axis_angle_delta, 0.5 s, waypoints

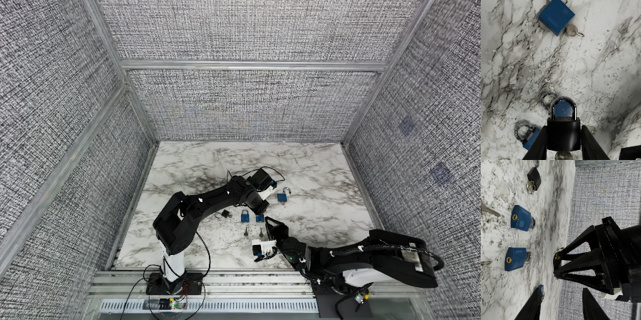R 197 -48 107, 84 47 -27, 23 13 96, 38. L 269 -26 91, 13 -36 -93, -76 -64 14, 32. Camera -119 68 887, 64 -1 -77, 0 -100 1

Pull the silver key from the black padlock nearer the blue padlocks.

right position: 0.3 -2.4 -0.1; rotation: -0.02 0.00 -1.00 29.1; gripper: 3.8
left position: 0.8 -3.2 -0.1; rotation: 0.29 0.12 0.95 30.5; gripper: 0.0
